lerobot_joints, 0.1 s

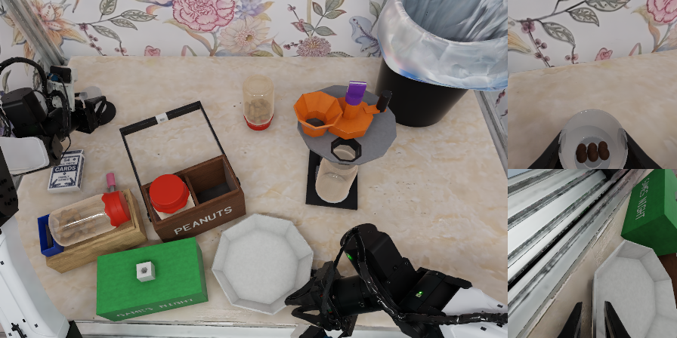R joints 43 67 20 -5 -37 -80, 116 -57 55, -6 77 -63, 71 48 52, 23. L joints 20 133 77 32 34 14, 576 417 60, 91 -25 -33, -27 -96 0, 50. Camera 3 -1 710, 51 3 -86, 3 -100 -2
{"right_j1.pos": 42.9, "right_j2.pos": 67.4, "right_j3.pos": 20.0, "right_j4.pos": -5.3, "right_j5.pos": -37.1, "right_j6.pos": -80.2, "right_grip.pos": 25, "left_j1.pos": 19.7, "left_j2.pos": 133.0, "left_j3.pos": 77.0, "left_j4.pos": 31.8, "left_j5.pos": 33.5, "left_j6.pos": 13.6, "left_grip.pos": 53}

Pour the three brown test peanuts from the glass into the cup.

{"right_j1.pos": 42.9, "right_j2.pos": 67.4, "right_j3.pos": 20.0, "right_j4.pos": -5.3, "right_j5.pos": -37.1, "right_j6.pos": -80.2, "right_grip.pos": 25, "left_j1.pos": 16.2, "left_j2.pos": 122.4, "left_j3.pos": 74.9, "left_j4.pos": 22.9, "left_j5.pos": 32.1, "left_j6.pos": 19.8, "left_grip.pos": 49}
